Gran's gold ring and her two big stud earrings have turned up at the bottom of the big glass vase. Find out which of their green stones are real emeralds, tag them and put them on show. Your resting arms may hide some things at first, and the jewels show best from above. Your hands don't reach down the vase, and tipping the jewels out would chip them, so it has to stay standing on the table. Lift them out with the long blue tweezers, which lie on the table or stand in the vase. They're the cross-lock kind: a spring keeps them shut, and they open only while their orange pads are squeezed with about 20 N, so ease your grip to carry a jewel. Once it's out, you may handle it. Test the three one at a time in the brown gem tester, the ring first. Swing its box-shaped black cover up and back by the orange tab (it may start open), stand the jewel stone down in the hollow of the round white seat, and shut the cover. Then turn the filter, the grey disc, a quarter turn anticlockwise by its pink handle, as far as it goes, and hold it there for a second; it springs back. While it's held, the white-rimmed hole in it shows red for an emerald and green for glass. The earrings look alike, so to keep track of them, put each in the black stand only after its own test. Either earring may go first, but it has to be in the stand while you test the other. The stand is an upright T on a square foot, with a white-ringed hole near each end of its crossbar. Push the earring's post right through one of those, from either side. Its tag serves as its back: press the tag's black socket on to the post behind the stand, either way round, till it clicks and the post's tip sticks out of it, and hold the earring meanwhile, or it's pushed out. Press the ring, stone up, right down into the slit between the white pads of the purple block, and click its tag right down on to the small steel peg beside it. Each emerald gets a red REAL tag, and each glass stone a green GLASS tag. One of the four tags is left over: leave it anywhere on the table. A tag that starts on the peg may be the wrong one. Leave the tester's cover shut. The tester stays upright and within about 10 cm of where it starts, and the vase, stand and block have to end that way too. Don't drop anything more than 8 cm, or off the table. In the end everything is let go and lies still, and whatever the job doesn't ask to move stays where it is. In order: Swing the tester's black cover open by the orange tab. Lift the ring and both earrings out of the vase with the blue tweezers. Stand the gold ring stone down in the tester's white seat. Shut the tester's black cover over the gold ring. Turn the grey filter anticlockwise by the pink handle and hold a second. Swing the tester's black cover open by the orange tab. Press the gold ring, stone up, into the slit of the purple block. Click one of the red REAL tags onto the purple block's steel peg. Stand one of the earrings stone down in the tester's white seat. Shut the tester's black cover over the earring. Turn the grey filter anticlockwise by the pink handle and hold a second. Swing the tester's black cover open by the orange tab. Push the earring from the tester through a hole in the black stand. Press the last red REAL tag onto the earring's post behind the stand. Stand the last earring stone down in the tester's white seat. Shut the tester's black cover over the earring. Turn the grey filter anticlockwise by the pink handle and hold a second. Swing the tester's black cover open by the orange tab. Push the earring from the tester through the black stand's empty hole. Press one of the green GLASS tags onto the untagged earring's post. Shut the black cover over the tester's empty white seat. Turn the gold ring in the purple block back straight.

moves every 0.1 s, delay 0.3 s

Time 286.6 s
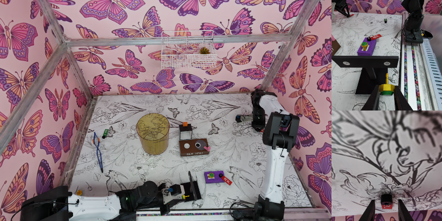C551 R625720394531595490531499595031 L510699298590541516517500401021

R499503499
R499502499
hold
hold
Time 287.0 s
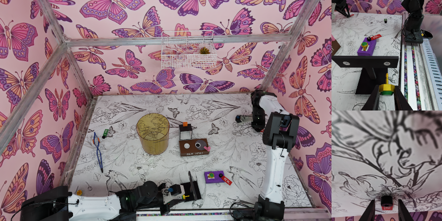C551 R625721394531595490531499595031 L510699298590541516517500401021

hold
R500499501500499500494
R500499501500500500494
R500499501500500500488
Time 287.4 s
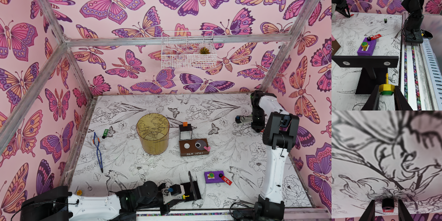C551 R625722393531594490530500595031 L510699298590542516517500401021

R500499501500500500488
R500499501500500500488
R500499501500500500491
R500499500500500500491
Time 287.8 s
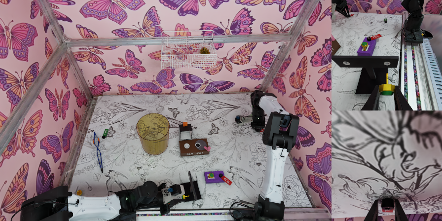C551 R625722393531594490530500595016 L510699298590542516517500401021

R500499501500500500494
R500499500500500500504
hold
hold
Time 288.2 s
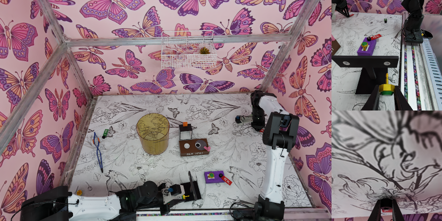C551 R625722394531594490530500595015 L510699298590542516517500401021

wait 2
R500496499
R499493499
R497485497500500501500
R494478495501499502500
R486468488501498507500
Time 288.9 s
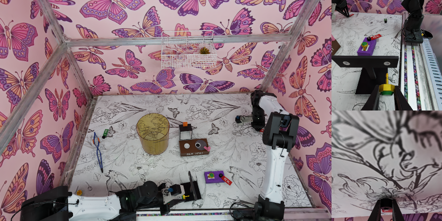C551 R625722393531594490530500595015 L510699298590542516517500401021

R479456482503497510500
R469446472504496516500
R461443465505495520500
R455446461504495524500
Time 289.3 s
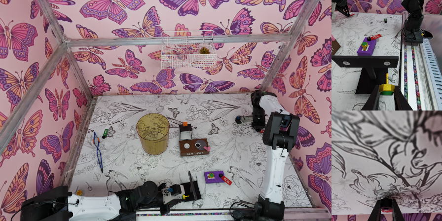C551 R622718390527595487529504596015 L510699298590542516517500401021

R452452458503494526500
R451456457503494527500
R449457454502494527500
R452462458503495525500
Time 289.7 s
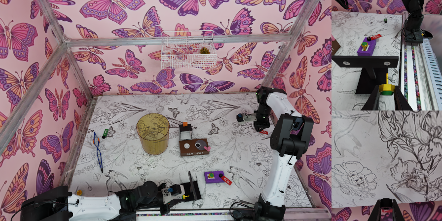C551 R612702379509599492524506597015 L510699298590542516517500401021

R455467462503495524500
R459474465502496522500
R459480465502496521500
R459483464502496520500
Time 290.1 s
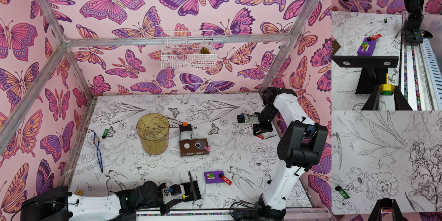C551 R601693368490599493518509598015 L510699298590542516517500401021

R459484464503496520500
R458486465503496519500
R457489466503496519500
R457491465503497520500
